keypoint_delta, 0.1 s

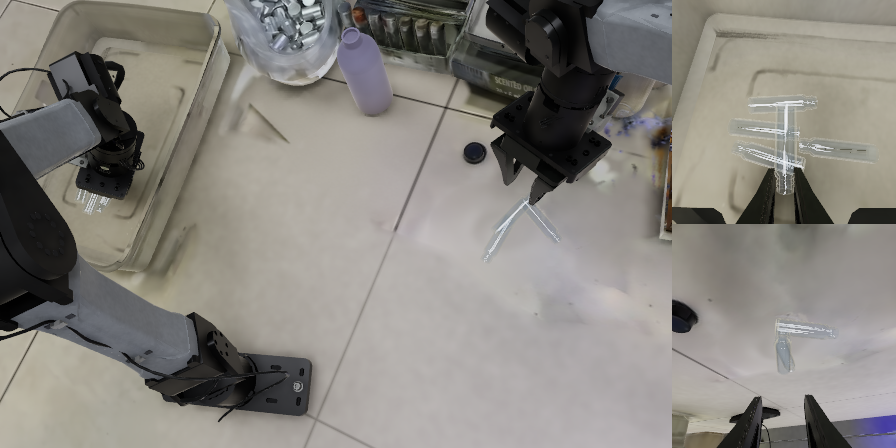R 54 611 241, -27 92 -28, 68 -2 -73, 34. L -532 659 339, -60 79 8, 17 4 98, 16. Camera 696, -25 91 32, 97 26 0

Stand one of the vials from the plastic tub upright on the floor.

R500500500503500496497500503 L500440504497495497502499526
